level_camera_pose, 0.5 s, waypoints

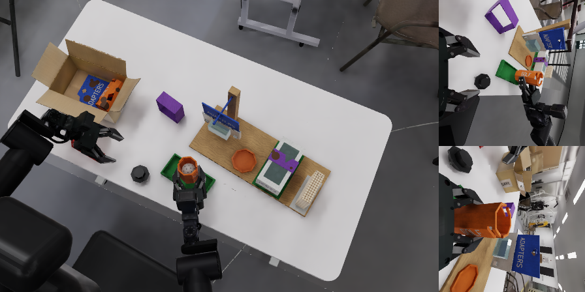R -92 1243 322, -8 24 97, 100 0 8, 56. L -314 1228 383, 77 60 -22, -20 -10 -97, 68. Camera 1340, 0 95 31, 100 0 0
R477811330492524597600500508056 L422807346577560478480490403068

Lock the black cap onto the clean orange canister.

R477811330492524597600500508051 L425816336577557472466500406069
